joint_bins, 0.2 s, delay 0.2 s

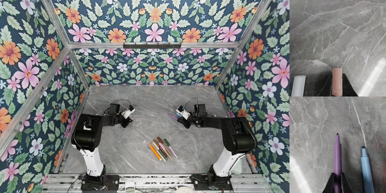R joints 4 104 47 0 -33 -36, 380 -185 37, 41 58 -70, 79 -62 -4, 14. L joints -7 108 51 0 29 31, 391 170 20, 39 -54 -75, -76 -65 7, 14. Camera -113 57 903, 64 1 -77, 0 -100 -1

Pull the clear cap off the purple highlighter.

129 131 126 134 129 128 0 127 130 127 131 127 128 0
